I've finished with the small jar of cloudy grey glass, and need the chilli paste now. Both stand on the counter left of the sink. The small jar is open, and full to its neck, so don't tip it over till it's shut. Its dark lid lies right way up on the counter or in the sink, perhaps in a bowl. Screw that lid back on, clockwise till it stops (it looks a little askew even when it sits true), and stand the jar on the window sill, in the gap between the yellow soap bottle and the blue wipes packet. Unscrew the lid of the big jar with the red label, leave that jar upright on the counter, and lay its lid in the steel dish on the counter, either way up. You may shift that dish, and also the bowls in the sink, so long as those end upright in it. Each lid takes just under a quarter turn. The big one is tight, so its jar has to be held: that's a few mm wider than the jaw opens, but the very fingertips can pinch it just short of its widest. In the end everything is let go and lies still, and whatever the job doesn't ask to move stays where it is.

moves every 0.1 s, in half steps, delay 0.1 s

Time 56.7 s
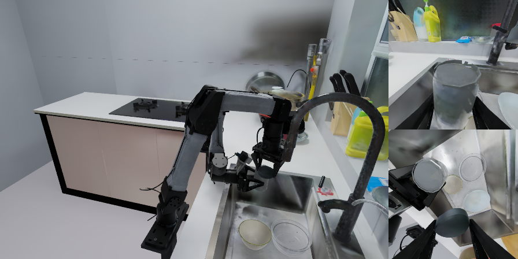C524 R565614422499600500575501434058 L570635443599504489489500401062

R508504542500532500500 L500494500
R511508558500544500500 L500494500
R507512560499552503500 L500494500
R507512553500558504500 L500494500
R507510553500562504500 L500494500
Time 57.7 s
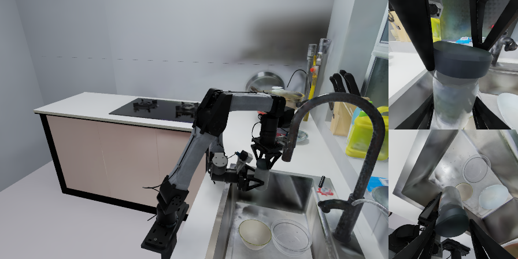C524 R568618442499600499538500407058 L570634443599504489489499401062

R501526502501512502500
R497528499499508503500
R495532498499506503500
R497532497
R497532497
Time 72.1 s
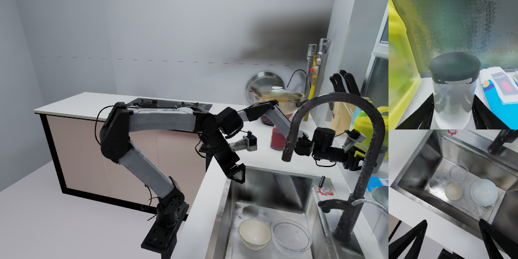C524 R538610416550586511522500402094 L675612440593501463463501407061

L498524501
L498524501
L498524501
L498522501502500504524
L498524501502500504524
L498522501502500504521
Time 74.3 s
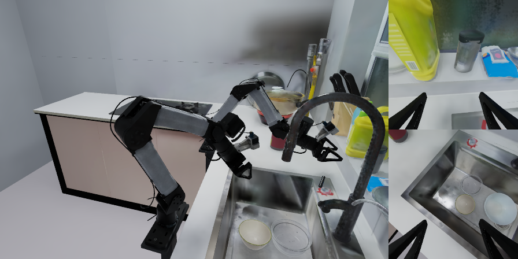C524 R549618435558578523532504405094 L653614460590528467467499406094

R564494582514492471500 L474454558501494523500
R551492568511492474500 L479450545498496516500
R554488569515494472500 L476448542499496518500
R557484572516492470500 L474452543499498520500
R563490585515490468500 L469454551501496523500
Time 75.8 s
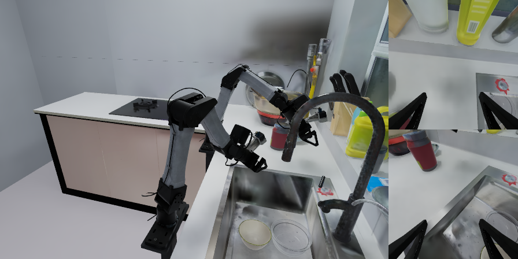C524 R574630471572553545549507413094 L641615492565574484482495402094

R551464589517486467500 L473440539500498515500
R559468601519484466500 L472440548499498520500
R543472584516486470500 L479436539499498513500
R540472583514486471500 L475438540499500513500
R544468586516486470500 L472444542500500517500
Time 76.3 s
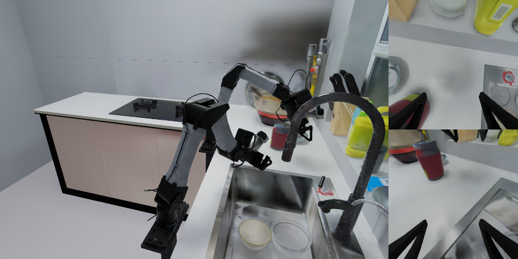C524 R582633482575542552554506416094 L637614501552584489487495401094

R553472599517484467500 L468446550502500521500
R537476580515486472500 L475446540502500514500
R534480579513486473500 L473456539502502516500
R537478584515484472500 L467466541505504522500
R546478598517484467500 L467468550504502526500
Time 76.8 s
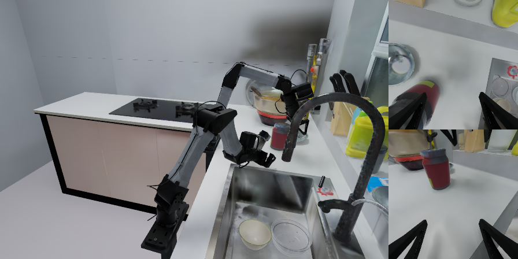C524 R592634495575529559560505420094 L633610510540591492492494400094

R530482579513486473500 L474474541504502520500
R526488576511486474500 L465486542505504524500
R529486581511484474500 L460490544507504527500
R539484590514484471500 L462486550505504528500
R526490576512486476500 L468482543505504522500
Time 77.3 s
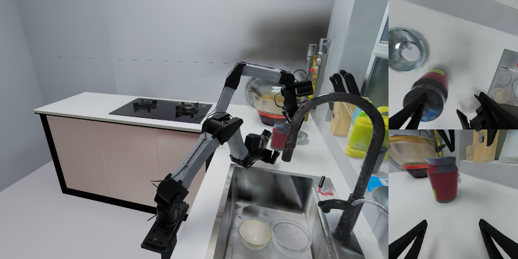C524 R601635509574515565566503425094 L629610521524597496497497400094

R506490552506490483500 L465484540504504520500
R494486533504492488500 L465486531503506518500
R491476525504494488500 L471486529502506516500
R494476522504496490500 L476484525502506514500
R494476522504496490500 L480484519502506510500
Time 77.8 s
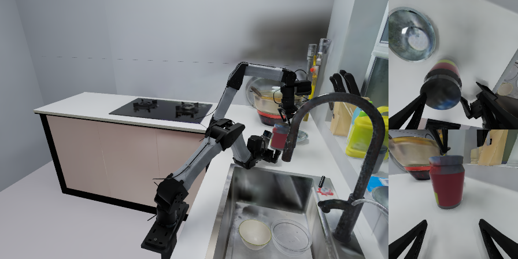C524 R603637513573513568568502427094 L624611528513599499500499400094

R494476522504496490500 L483482516501506508500
R494482517505496491500 L484482513500506506500
R496494510502498495500 L486482514500506506500
R499506503 L488482513500506506500
R501508497 L489482511500506504500
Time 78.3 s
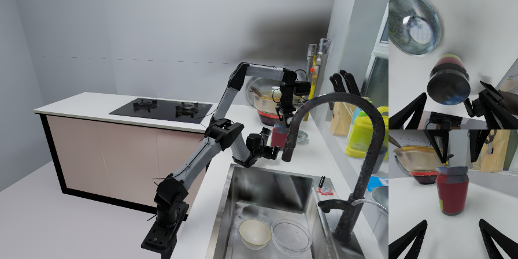C524 R602634516572507569570500428094 L621611532505600500500500400094

R501504497 L491482506
L494482500
L495480498
L497480497
L497480497
L497480497
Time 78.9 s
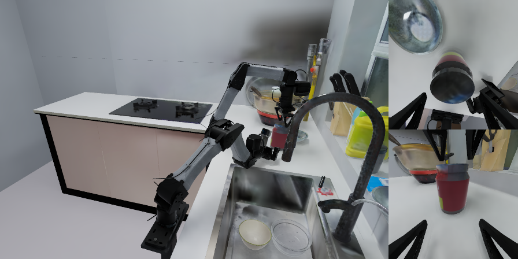C524 R602635516572508569570500428094 L621611533504600500500500400094

L499482498
L499486498
L499490498
L497494499
L500494500
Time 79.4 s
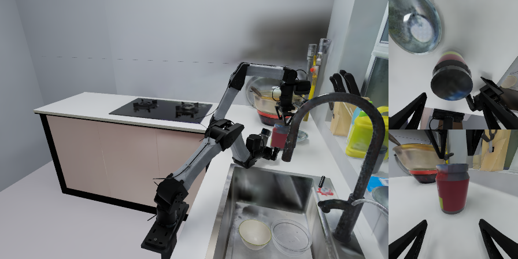C524 R602635516572508569570500428094 L621610533504600500497500400094

L500494500
L500494500
L500494500
L500494500
L500494500
L500494500
L500494500
L500496500
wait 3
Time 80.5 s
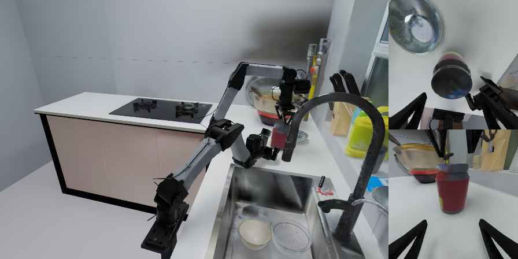C524 R602635516572508569570500428094 L620609533504600500497500400094

hold
L499526503502498506500
L498550505503498512500
L498562505503498512500
L500568504502500510500
L502558504501500508500
L505544502500500506500
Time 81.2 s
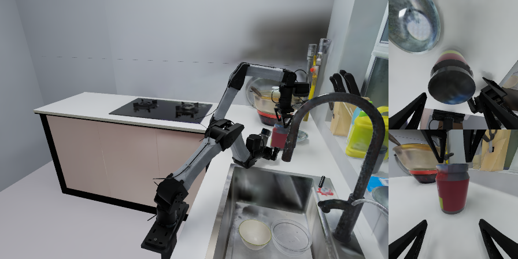C524 R602635516572508569570500428094 L619614533502600500497500400094

L506532504
L504530505502498506500
R522496521 L502530504501498508460
R540494540 L500530504501500508460
R548494549 L498530501501500508460
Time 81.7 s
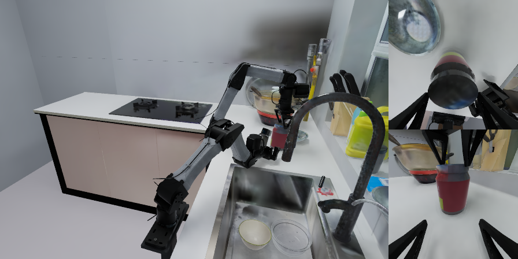C524 R603633517572507569570500428094 L620614534503600500497500400087

R544516545 L499530503501500508460
R535544538490500508500 L499530503501500508460
R531554533489500511500 L499530503501500508490
R525552529489500511500 L499528503501500508490
R521542524490500508500 L497528503501500508490
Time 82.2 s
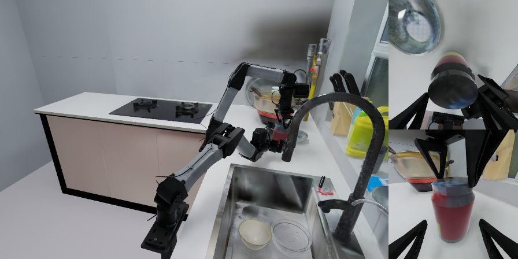C524 R612629525572503570570500428094 L620614534503600500497500400087

R514536518492500507500 L497528503501500508490
R510534515494500507500 L496528502501500508490
R510534515494500507500 L496528502501500508490
R513534516495500504500 L497528503501500508490
R513534516495500504500 L496528502501500508490
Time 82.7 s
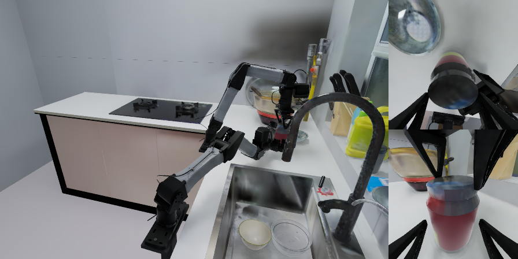C524 R615629529572505569570500428094 L620614534503600500497500400087

R510536513493500505500 L496528502501500508490
R506536509494500507500 L496528502501500508490
R502534506494500507500 L496528502501500508490
R500530504495500504500 L496528502501500508490
R499528503 L496528502501500508490
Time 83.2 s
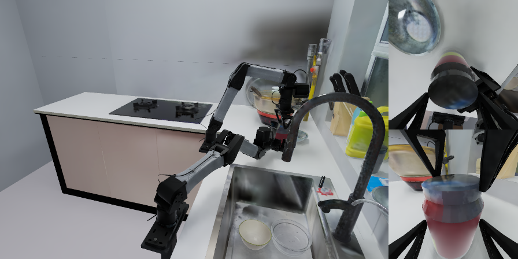C524 R617630530572506569570500428094 L620614534503600500497500400087

R499528503 L496528502501500508490
R499526503 L496528502502500510490
R499524503 L494528502502500510490
R499516503 L496528502501500508490
L499528503501500508490
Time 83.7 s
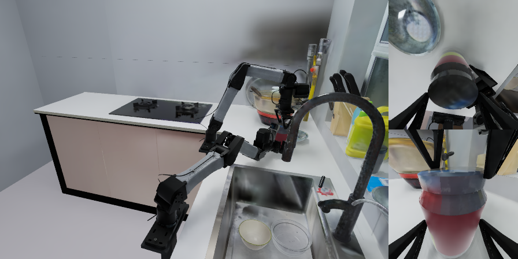C524 R617635530572509569570500428094 L620614534503600500497500400087

R499492503 L499528503501500508490
R499490503 L496528502501500508490
R499492503 L499528503501500508490
R499492503 L499528503501500508490
R498492501 L499528503501500508490
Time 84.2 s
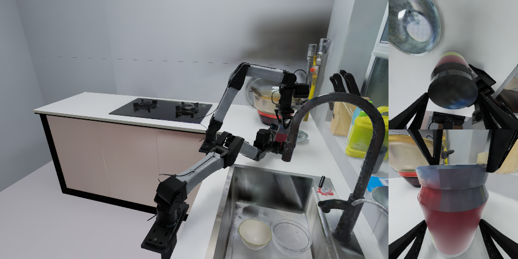C524 R617634530572509569570500428094 L620614534503600500497500400087

R498496501 L499528503501500508490
R500496500 L499528503501500508490
R502496499 L499528503501500508490
R501496497 L499528503501500508490
R501496497 L498528501501500508514
L498528501501500508509
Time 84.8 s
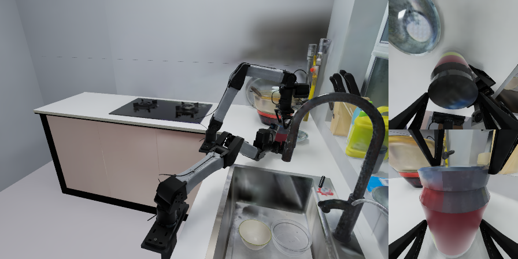C524 R616634530571508569570500428094 L620614534503600500497500400087

L498528501501500508508
L496516500
L500498500
L502490499
L502490499
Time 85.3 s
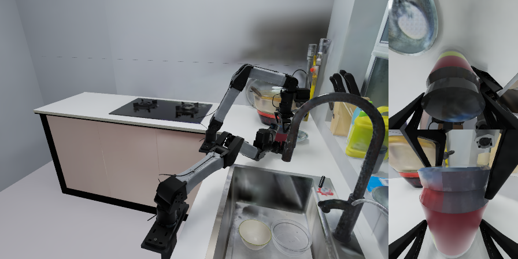C524 R616634530572508569570500428094 L620619534498600500497500400094

L502490499
R500494500 L502490499
R500492500 L502490499
R502492499 L502490499
R501492502 L502490499
R501490502 L502490499
R503490501 L502492499
R501492502 L500492500
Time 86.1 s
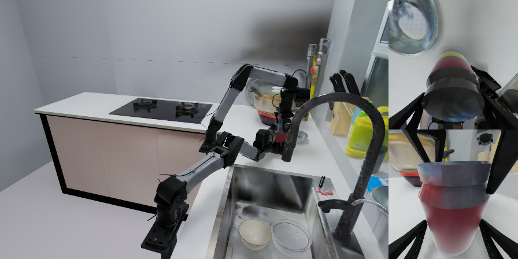C524 R616635530572509569570500428094 L620619534499600500497500400094

R503492501 L498494501
R501490502 L498494501
R501492502 L498494501
R501492502
R503492501
R500492500
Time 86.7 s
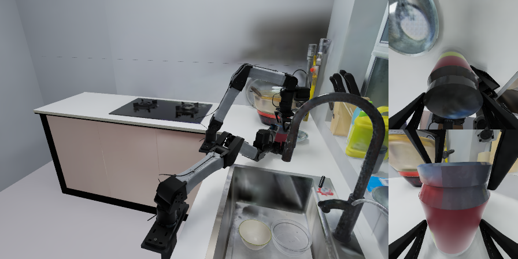C524 R616635530572508569570500428094 L620618534500600500497500400094

R500496500
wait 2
L500494500
L500488500
L500490500
L500494500
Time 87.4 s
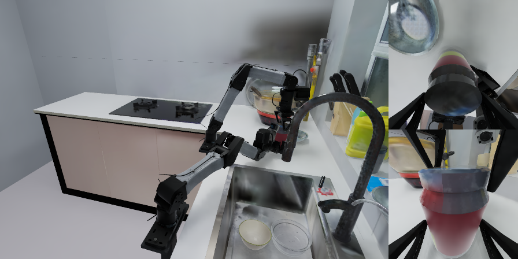C524 R616634530572508569570500428094 L620617534500600500497500400094

L497500499501500502460
L500500500500500500460
L500500500500500500460
L500500500500500500460
L500500500500500500460
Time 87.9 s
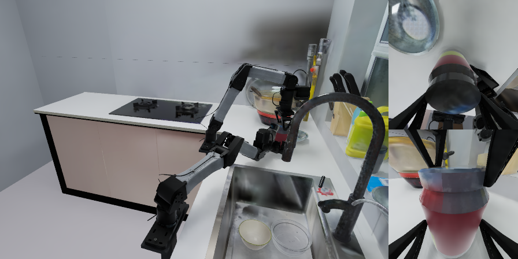C524 R616634530572508569570500428094 L620616534500600500497500400087

R500502500500500500460
R500502500500500500460
R500502500500498500460
R498502501500498500460
R498502501500498500460
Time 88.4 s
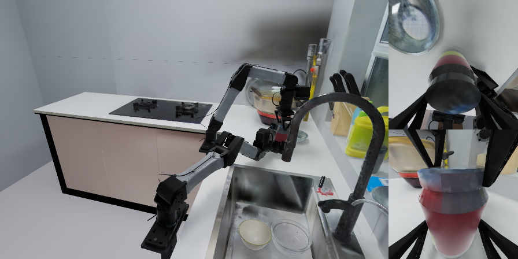C524 R617634530572508569569500428088 L620616534500600500498500400087

L500498500500482500490
L500496500500466500490
L500496500500438500490
L502496499500414500490
L502496499500390500490
L504496498499374498490
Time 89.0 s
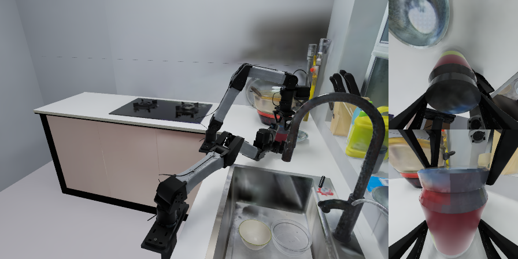C524 R616634531571508570571500429088 L620616534499600501520501402087

R504502498 L504496498499364498490
R504502498 L504498498499362498490
L503498497499364498490
L502498499500364500490
L502498499500376500490
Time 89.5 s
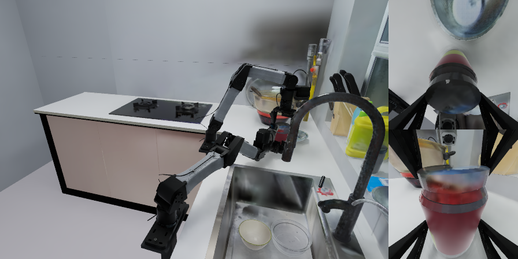C524 R616634531571508570571500429088 L620616534499600500582501443087

L502498499500386500490
L500500500500420500490
L500502500501450502490
L498490501501474502490
L498480501501486502490
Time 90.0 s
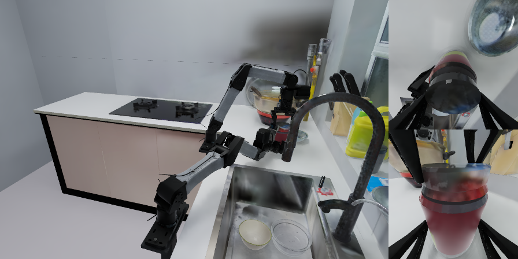C524 R616634530571508570570500429088 L620615533500600499600499493087

L496478500502492504490
L494488500502494504490
L494494500502494506490
L494496500502496506490
L494492502502496506490
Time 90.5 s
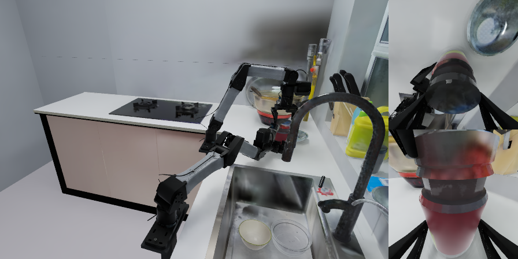C524 R617634530572509569570499428088 L621610533502600499600498496087

L494494500502498506490
L492494501503498507490
L490502502503498507490
L492508501502498510490
L490514502502498510490
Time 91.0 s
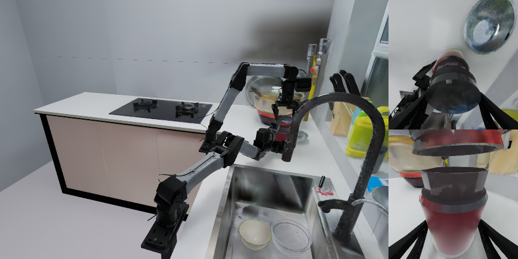C524 R617634530572509569570499428088 L621606533503600499600497496087

L492516501502498510490
L494518500502498510490
L494520502503498507490
L496518502503498507490
L498518501502498506490
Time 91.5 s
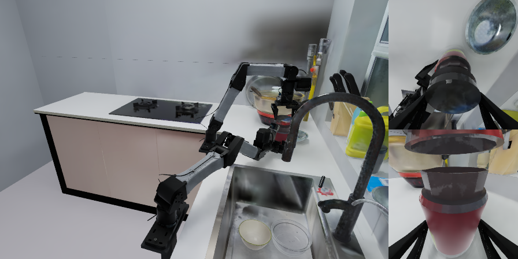C524 R617634530572509569570499428088 L620606533502600499600498497087

L498518501502498506490
L498512501
L497506503
L497504503
L498504501
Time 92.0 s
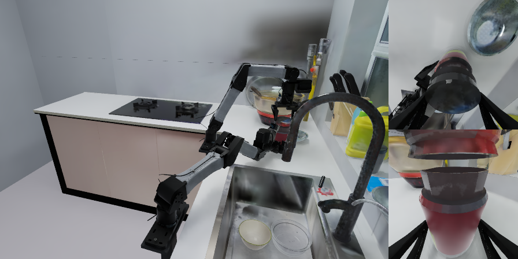C524 R617634530572508569570500428088 L620608533500600499600500498087

hold
hold
hold
L525494520503510490490
L548490539506522478490
L553488539506524478490
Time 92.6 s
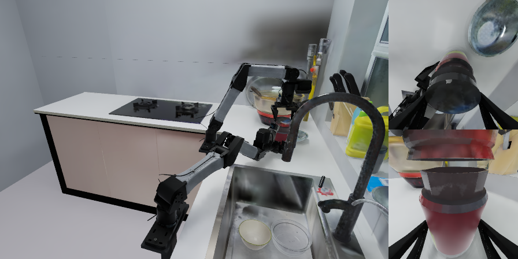C524 R617634530572508569570500428088 L621608535501600501600499495087

L566484551508528471490
L576480553508534467490
L569478543507530469490
R500500500500500500514 L575484547509536468490
R500500500500500500508 L583492550511542468490
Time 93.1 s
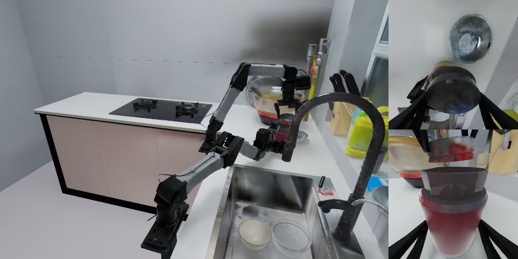C524 R617634530572508569570500428088 L630607544515599503597486481087

R500500500500500500507 L572494540508536473490
R478500479 L567520537508542484490
R459500458496502506500 L562544531509550494490
R460494460496502506500 L551536520507542495490
R462438459505502496500 L546536518505542496490
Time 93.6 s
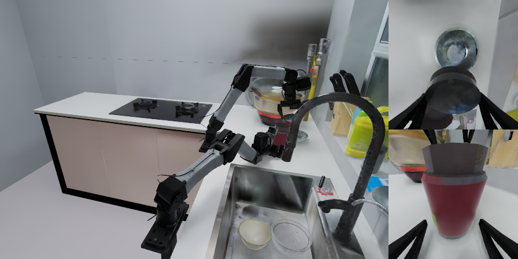C524 R611639526571513569570500428094 L640614552520598504590483459087

R456422455506500493500 L538538515503544501490
R453434452504500494500 L538534513503540501490
R471438471504500494500 L542548519503542503490
R488444487506502493500 L541554520504544505490
R495462493 L539544516503540501490
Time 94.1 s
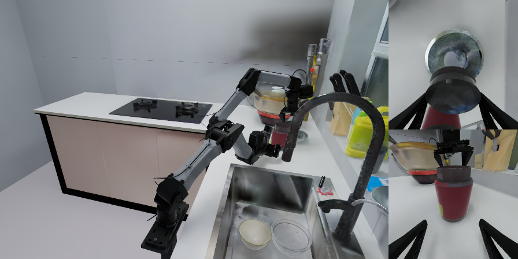C524 R605631520571508570570500429094 L644625555513599503579491440087

R497478493 L535542516502530499490
R497482493 L529532514500522496490
R497482493 L533524512499516492490
R498482494 L535520512498512490490
R498486496 L532518511498508490490
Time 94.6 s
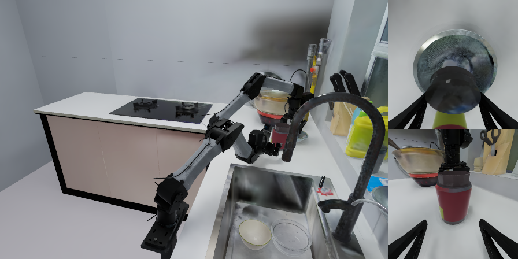C524 R605630519571507570570500429094 L646634557509600503572495431087

R499496498 L532514509498506490490
R499510498 L529512508498506490490
R499518498 L526512507499506492490
R499516498 L525512507497506493490
R500510500 L523514508497506493490
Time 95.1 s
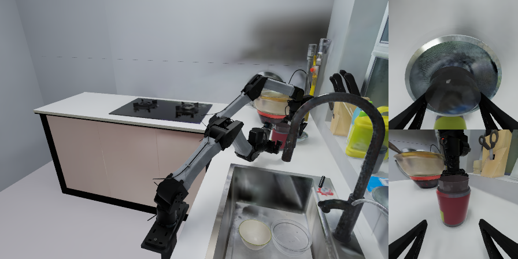C524 R605628519571508570570500428094 L648639558510599503570495429087

R500506500 L523508508497504493490
R500504500 L522502506499504492490
R500504500 L519502505499504492490
L519502505497504493490
L517502506498504494490
L517504506498504494490
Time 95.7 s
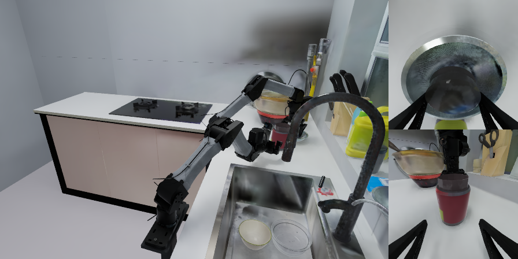C524 R605628519572508569570500428094 L648639558510600502570495429087

L517502506500502494490
L514502503
L511502500
L506500500
L504500498
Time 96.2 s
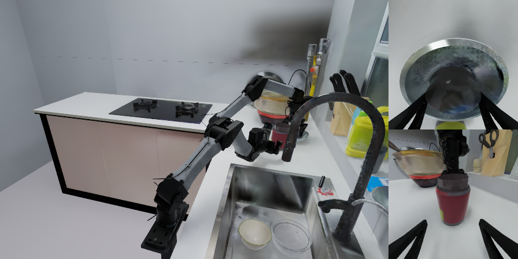C524 R605628519572508569570500428094 L650640559512599502569493428087

hold
hold
hold
L499500498498500501514
L499500498498500501509
